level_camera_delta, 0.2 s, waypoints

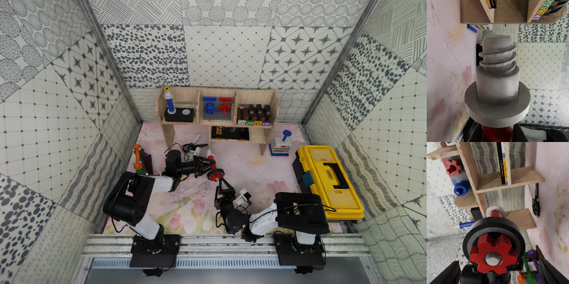R 39 714 327, -24 1 97, -16 99 -5, 79. L 5 707 427, 97 10 24, 10 -99 3, 26. Camera 881, 1 78 62, 100 -1 0

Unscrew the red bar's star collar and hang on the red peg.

R492499510499498509501 L500500500500500500474
